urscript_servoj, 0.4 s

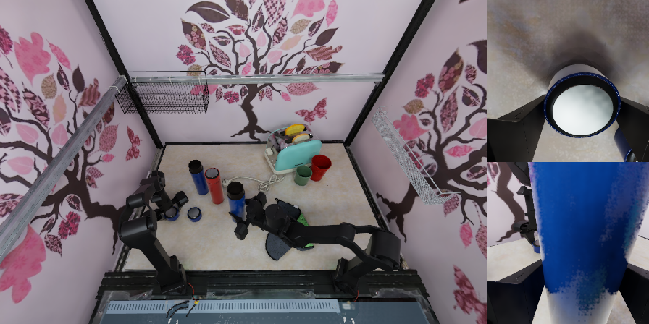R joints 60 93 38 44 2 1, 235 88 173, 52 83 -19, 84 -53 0, 58. L joints 18 103 62 -51 0 -20, 280 395 22, -4 -1 -100, 61 -79 -1, 58. Camera -113 51 881, 63 0 -77, -1 -100 -1
servoj([1.0451, 1.6241, 0.6582, 0.7732, 0.0391, 0.0108]) # right
rq_move(82) # right
servoj([0.3095, 1.8002, 1.0808, -0.8873, 0.0039, -0.3438]) # left
rq_move(82) # left

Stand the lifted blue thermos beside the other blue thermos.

rq_move(125) # right
servoj([0.3095, 1.8061, 1.0739, -0.8740, 0.0041, -0.3438]) # left
rq_move(26) # left
